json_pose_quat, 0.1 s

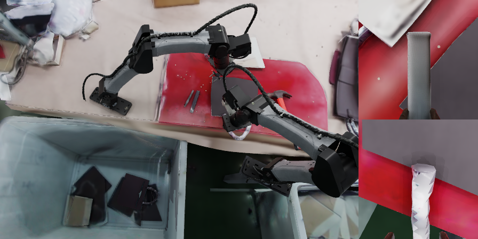R 113 -157 36, 0 13 -99, 68 -73 -9, 40. L 315 -34 88, 29 -13 -95, -44 -90 -1, 19. Camera -188 -77 826, 28 15 -95, 44 -90 -1
{"right": {"position": [0.113, -0.157, 0.036], "rotation": [0.059, -0.930, -0.362, -0.023], "gripper": 0.040}, "left": {"position": [0.315, -0.034, 0.088], "rotation": [0.033, 0.961, -0.223, 0.159], "gripper": 0.019}}

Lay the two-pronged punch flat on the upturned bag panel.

{"right": {"position": [0.119, -0.177, 0.088], "rotation": [0.060, -0.939, -0.334, -0.045]}, "left": {"position": [0.313, -0.038, 0.086], "rotation": [0.036, 0.958, -0.237, 0.158], "gripper": 0.000}}
